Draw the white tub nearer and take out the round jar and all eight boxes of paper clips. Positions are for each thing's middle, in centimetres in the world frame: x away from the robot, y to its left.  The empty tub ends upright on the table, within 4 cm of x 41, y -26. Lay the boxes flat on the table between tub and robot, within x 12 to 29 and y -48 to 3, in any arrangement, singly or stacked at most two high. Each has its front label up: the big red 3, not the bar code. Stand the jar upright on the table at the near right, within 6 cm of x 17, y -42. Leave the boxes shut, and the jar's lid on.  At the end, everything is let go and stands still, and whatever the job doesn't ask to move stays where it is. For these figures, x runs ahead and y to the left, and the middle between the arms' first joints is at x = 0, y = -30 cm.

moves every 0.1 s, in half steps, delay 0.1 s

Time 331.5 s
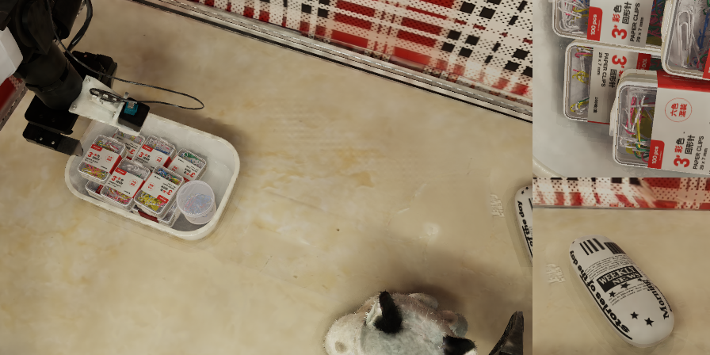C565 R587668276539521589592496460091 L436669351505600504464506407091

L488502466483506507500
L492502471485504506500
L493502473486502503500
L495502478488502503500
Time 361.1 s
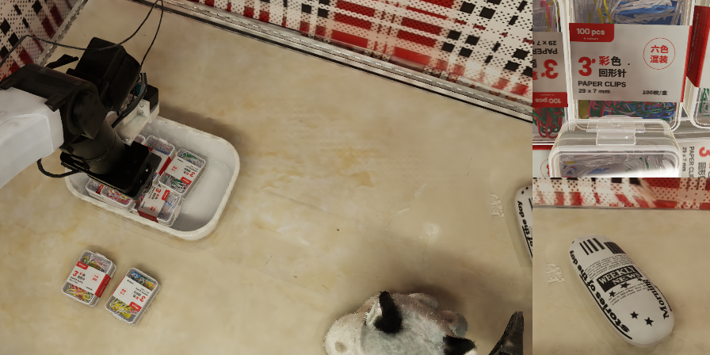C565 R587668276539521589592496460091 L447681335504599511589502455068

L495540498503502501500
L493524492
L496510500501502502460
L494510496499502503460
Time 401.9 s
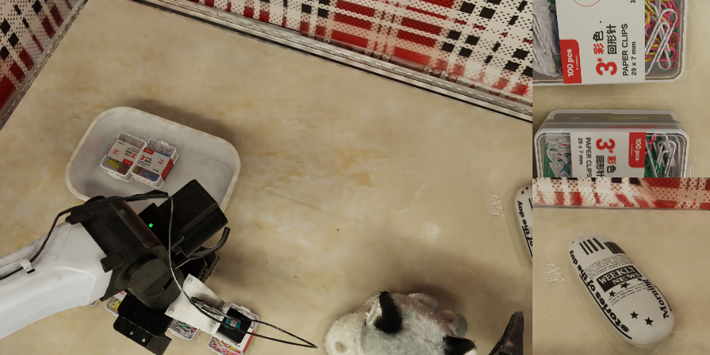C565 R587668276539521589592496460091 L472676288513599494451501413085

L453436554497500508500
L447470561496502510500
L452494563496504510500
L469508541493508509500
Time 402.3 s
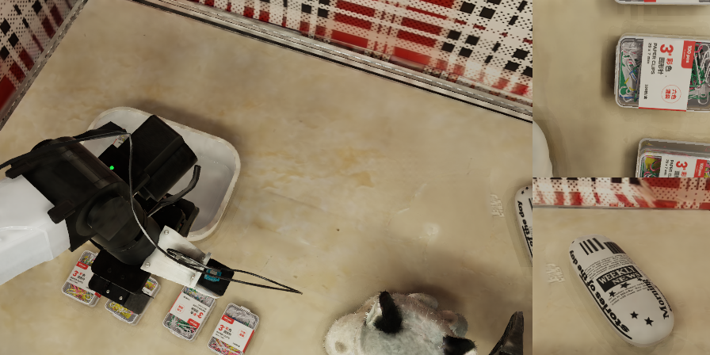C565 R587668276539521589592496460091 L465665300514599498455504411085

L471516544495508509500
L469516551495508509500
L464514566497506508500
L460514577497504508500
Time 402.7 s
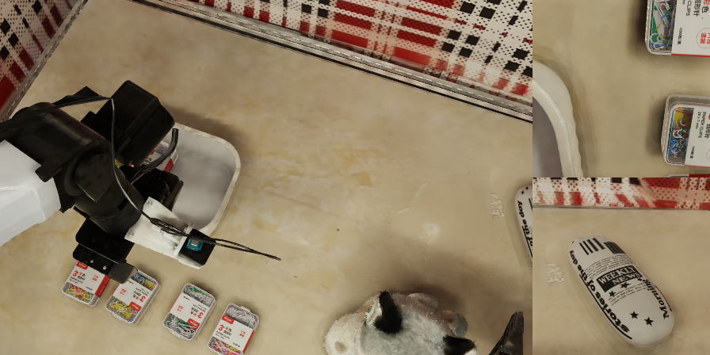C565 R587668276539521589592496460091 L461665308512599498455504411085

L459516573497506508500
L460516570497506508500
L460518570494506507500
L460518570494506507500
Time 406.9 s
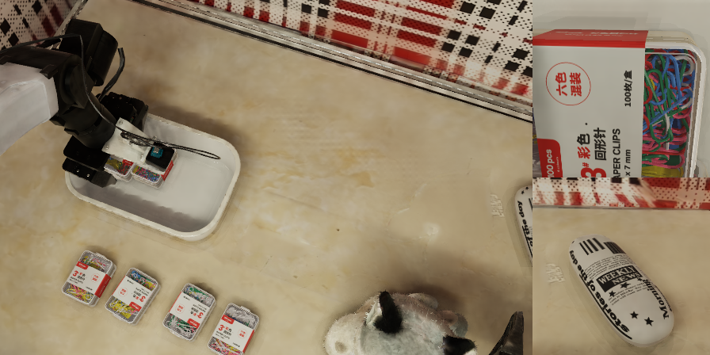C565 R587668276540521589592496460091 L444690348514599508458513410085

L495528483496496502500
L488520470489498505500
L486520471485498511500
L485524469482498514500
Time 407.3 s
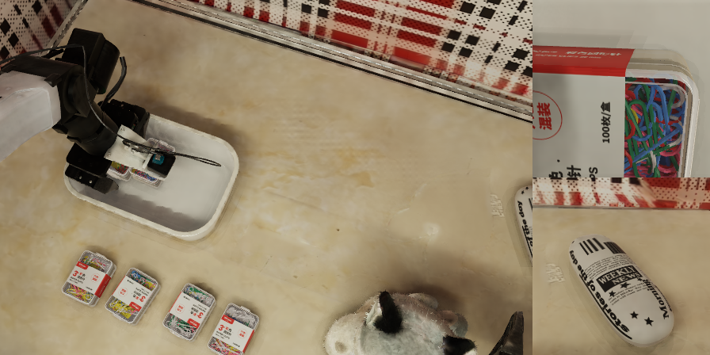C565 R587668276540521589592496460091 L444692347514599506458511410085

L487524479486498512500
L489522485491498510500
L489522485493498509465
L489522485493498509465
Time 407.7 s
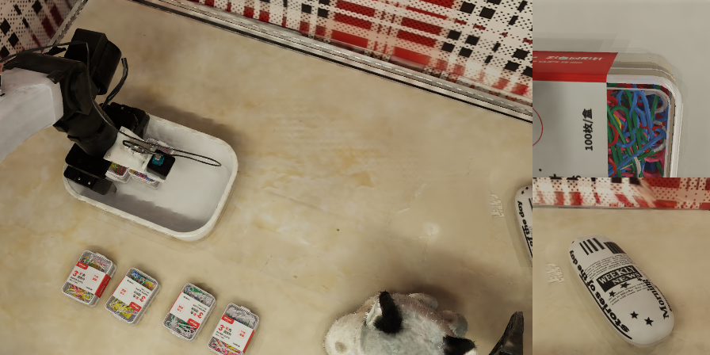C565 R587668276540521589592496460091 L443693346512599503457508410069

L491520482493498509482
L489520479491498510482
L487492473489498509482
L484466466485498511490
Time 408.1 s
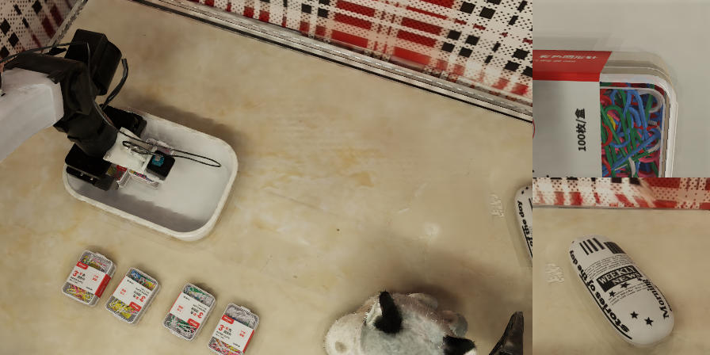C565 R587668276540521589592496460091 L443693346512599502457507410069

L484420466485498511490
L490380476490498508490
L491356484500498504490
L492348481505498502490
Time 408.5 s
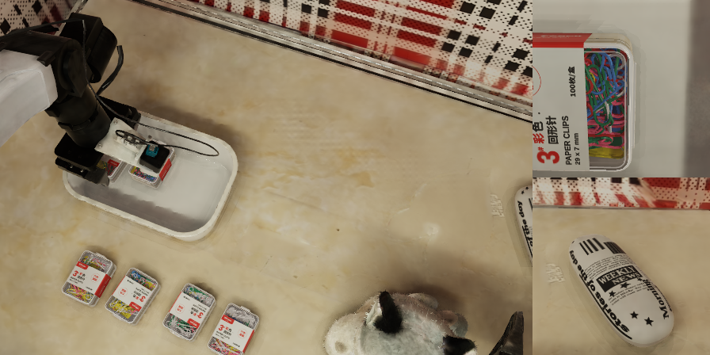C565 R587668276540521589592496460091 L442680345509600498457502410069

L484390446503498503490
L479430416503498503490
L476464404
L478484410
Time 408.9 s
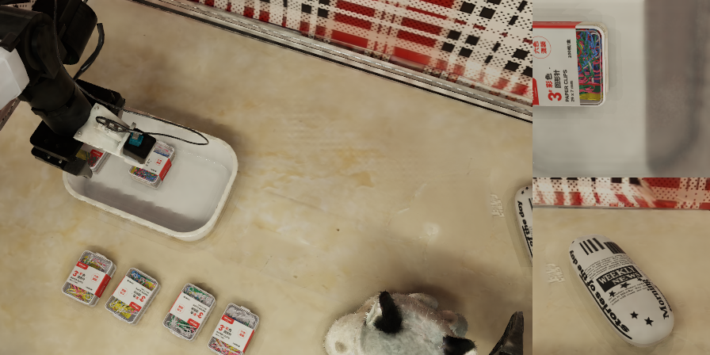C565 R587668276540521589592496460091 L440669337509600497457501410069

L484492424510498503490
L484498424510498503490
L490492448512498502490
L491492452513496501490
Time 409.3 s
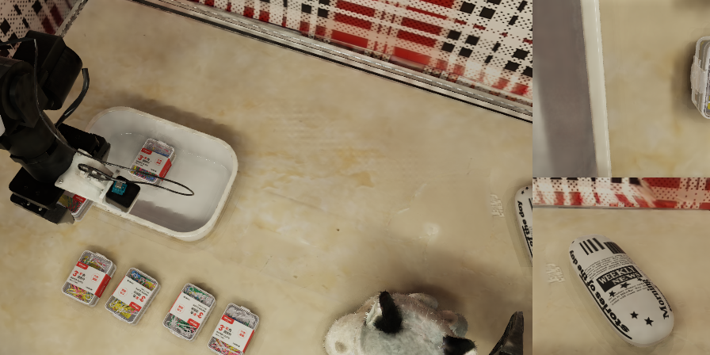C565 R587668276540521589592496460091 L436670320508600494457498410069

L488498444512496502490
L484502424510498503490
L487496447510498503490
L488496449510498503490
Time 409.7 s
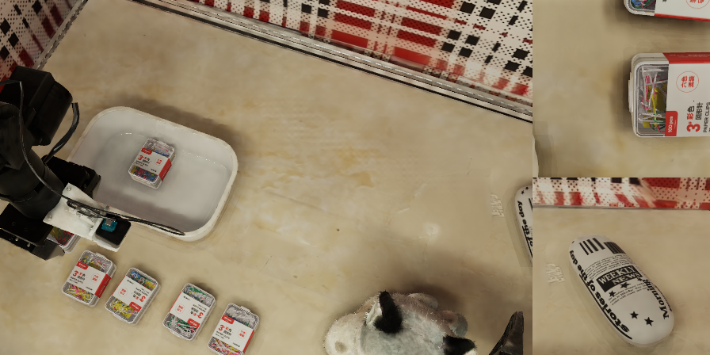C565 R587668276540521589592496460091 L434671311507600494457498410069

L486502443507496501490
L481508421505496502490
L484502435505496502490
L485502437507498501490
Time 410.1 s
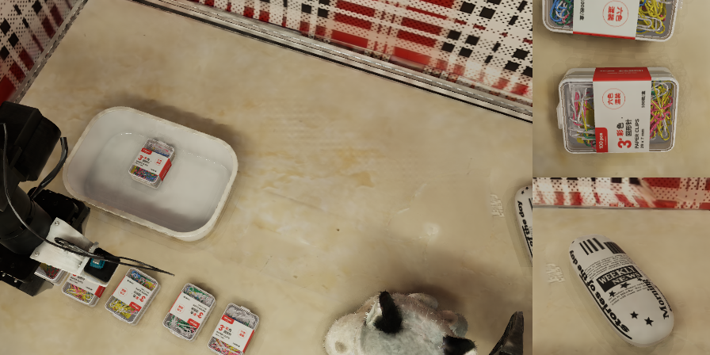C565 R587668276540521589592496460091 L432672300507600494457498410069

L484508433507498501490
L479516418505498502490
L484530422507498501490
L485544433509496501490
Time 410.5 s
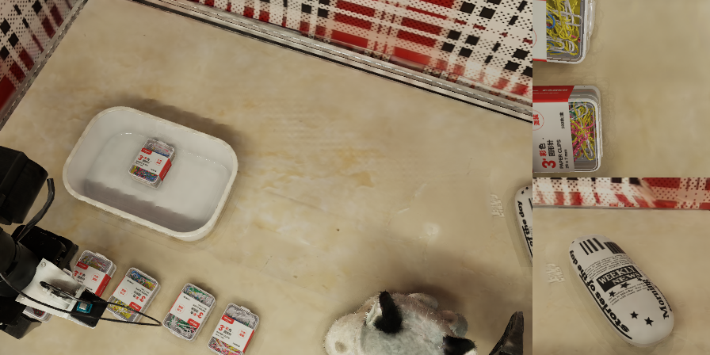C565 R587668276540521589592496460091 L429674289507600495457498410069

L488554444509496501490
L491566467509496501490
L497574486511496500490
L501560502511496500490
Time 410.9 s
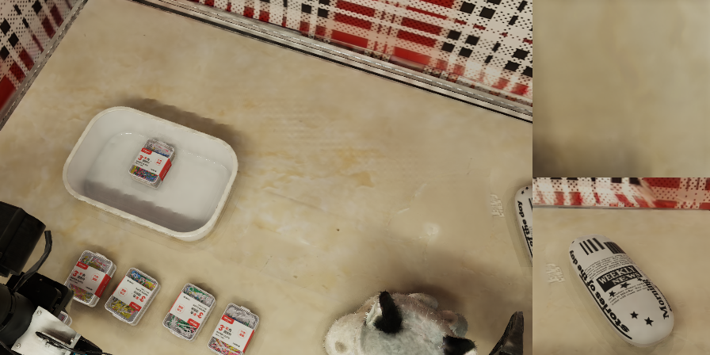C565 R587668276540521589592496460091 L427685277507600494457497410069

L500550506511496500490
L501544508509498501490
L498536501505498502490
L496524495502498504490
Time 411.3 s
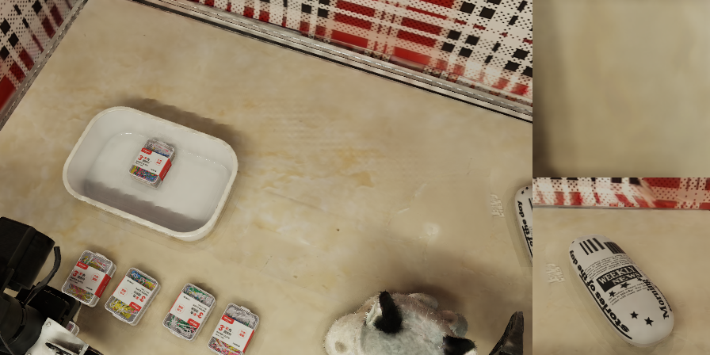C565 R587668276540521589592496460091 L426692276507600494457497410069

L493508494502498504517
L491504489500498504517
L491476482496498506513
L488448477494498507500
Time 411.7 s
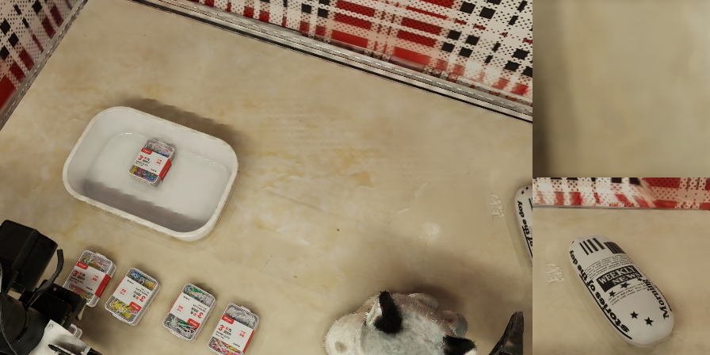C565 R587668276540521589592496460091 L426692276507600493457497410084

L491404489498494505500
L496374500500490504500
L508382525502476504500
L516404543500462504500
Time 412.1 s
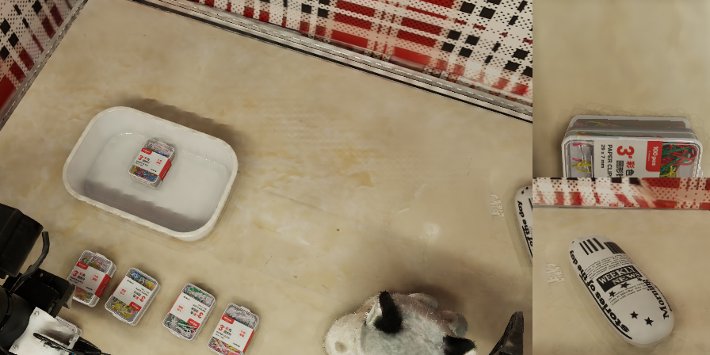C565 R587668276540521589592496460091 L428674280508600497460500408084

L522446554497450503500
L525472561497444503500
L516490539499456503500
L518494544503456503495
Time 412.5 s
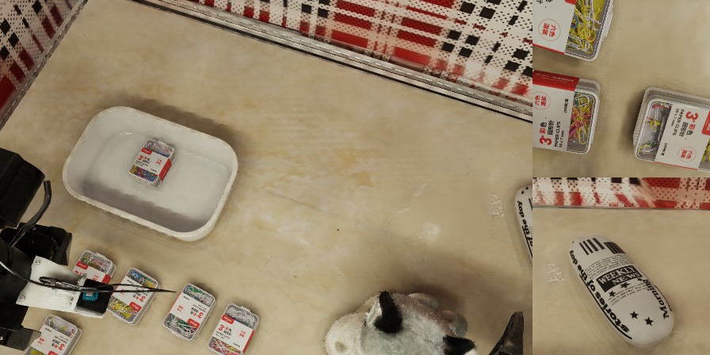C565 R587668276540521589592496460091 L431667289508600496478498402084

L523494556505452502495
L530494574507444501495
L532496584507440501500
L531496582507438501500
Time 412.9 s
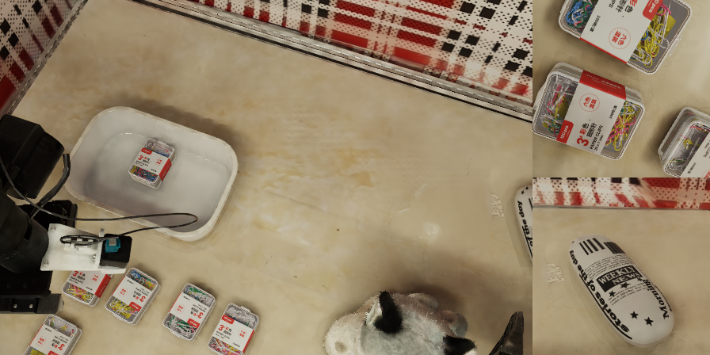C565 R587668276540521589592496460091 L435667297508600496500496400079

L531496582507438501500
L531494582507438501500
L531494582508438503500
L531494582508438503495
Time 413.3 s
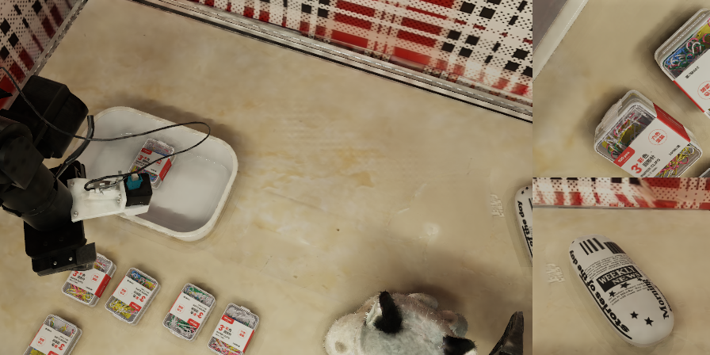C565 R587668276540521589592496460091 L440667311508600498532495405078

L531496580506438504495
L529496577506438504495
L528496575504436505500
L526496569502436506500
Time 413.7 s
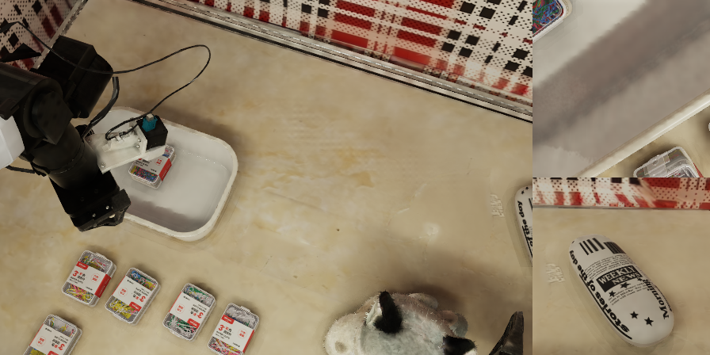C565 R587668276540521589592496460091 L445667323507600501554497416072

L526496569502436506500
L523496562500440506500
L519498553500448506500
L514498540500454506500
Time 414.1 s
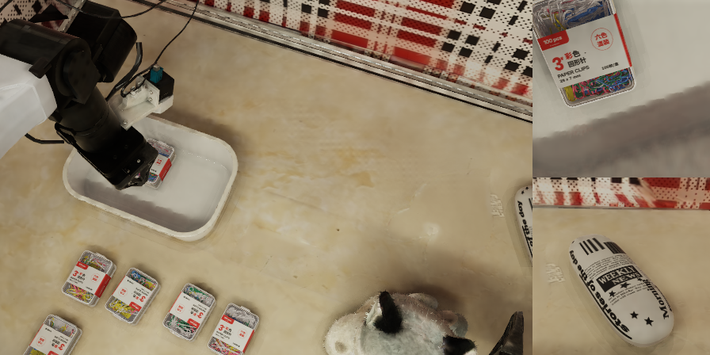C565 R587668276540521589592496460091 L450667335507600503575497434072

L507498523500468506500
L505498517502474506495
L507496517504478505495
L508498520504480505500
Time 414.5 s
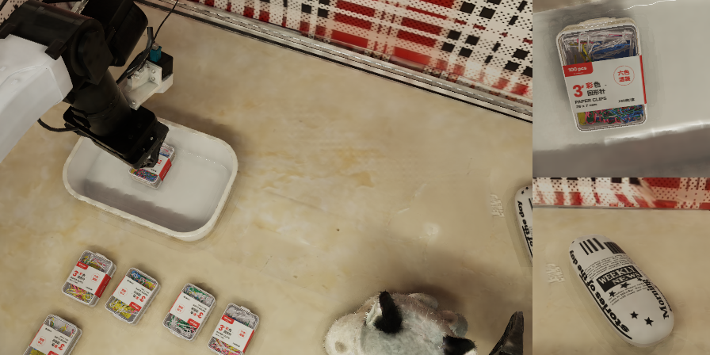C565 R587668276540521589592496460091 L452667340506600503585496448067

L508498520504484505500
L506500519504486505500
L505500517504486505500
L506500519504486505500
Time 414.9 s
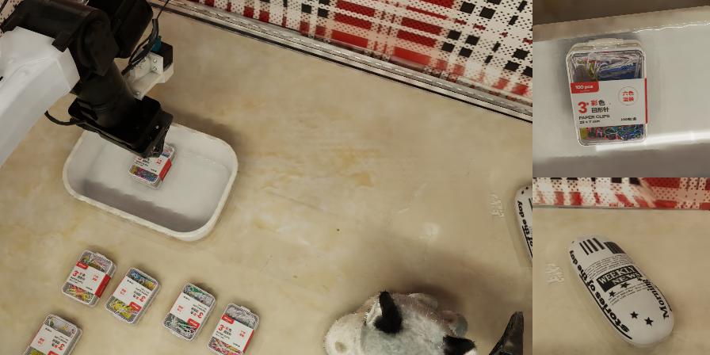C565 R587668276540521589592496460091 L453667343506600504588496453067

L505500517506488504500
L503500512504490505500
L500500504504494505500
L500500504504496505500
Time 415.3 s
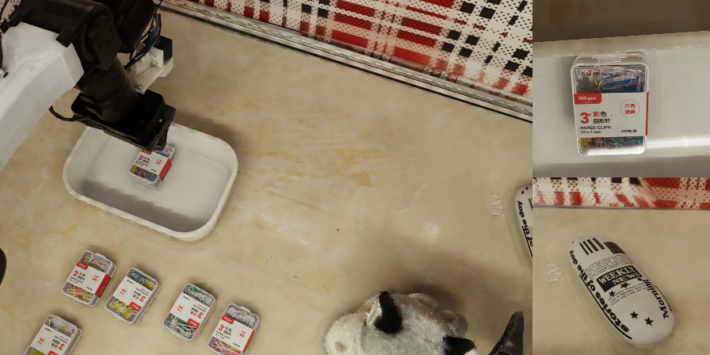C565 R587668276540521589592496460091 L454667344506600504590496456067

L500500504505496507500
L500500504505496507500
L500500504504496505500
L500500504
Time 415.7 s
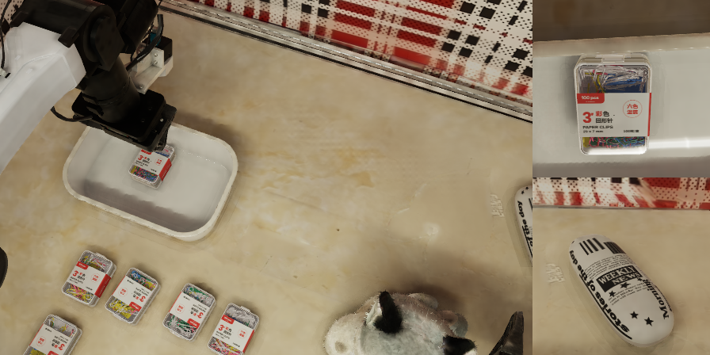C565 R587668276540521589592496460091 L454667344504600505590498457067

L500500504
L500500504
hold
hold
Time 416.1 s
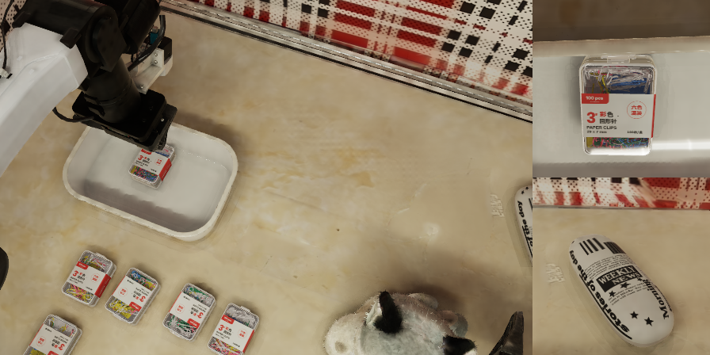C565 R587668276540521589592496460091 L454667345503600506591499458067

hold
hold
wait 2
L505522511504502498500
L510544524509504496500
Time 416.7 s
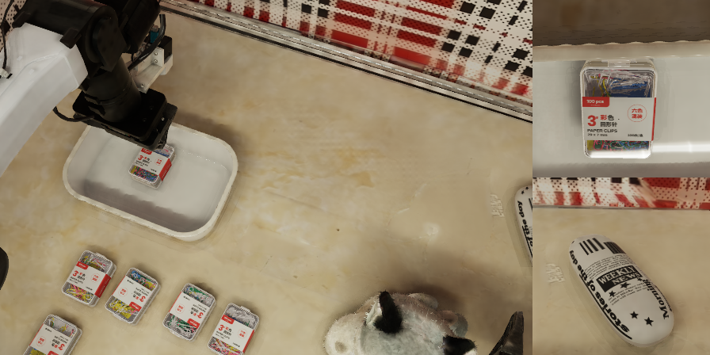C565 R587668276540521589592496460091 L454667345504600507591500458067

L507572523510504498500
L506586521510504498500
L505568522510504498500
L505558522512504497500
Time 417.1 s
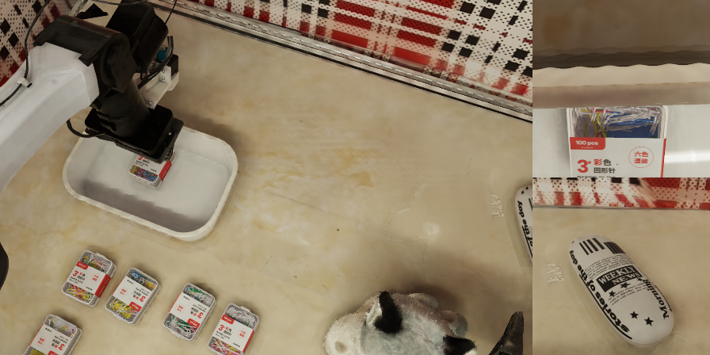C565 R587668276540521589592496460091 L454681346503600507591500458067

L503558518512504497500
L498564505506504500500
L496560500504504500500
L496536502504504500500
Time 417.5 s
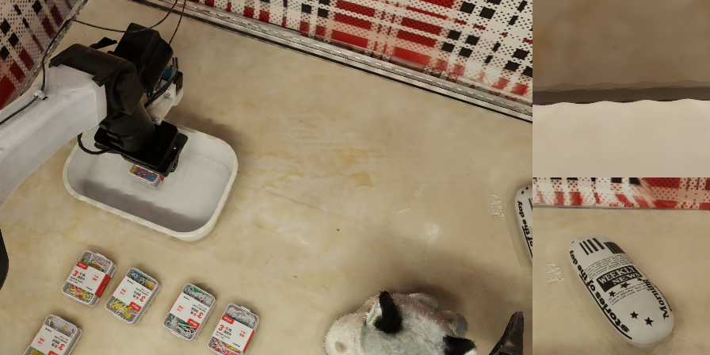C565 R587668276540521589592496460091 L454689346504600509591500458067

L496520500
L496510502501504502460
L496506500500504500460
L493504494498504501479
